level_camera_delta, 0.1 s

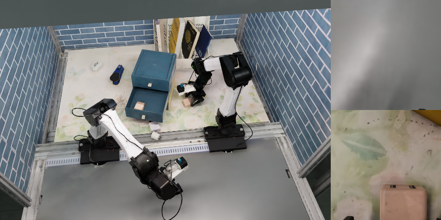R 131 1109 926, -39 91 -17, -34 3 94, 71. L 40 1028 413, 56 81 15, 52 -20 -83, 60. Camera 1150, 0 79 61, 100 0 0

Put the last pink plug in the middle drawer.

R489514507503501501501 L500500500
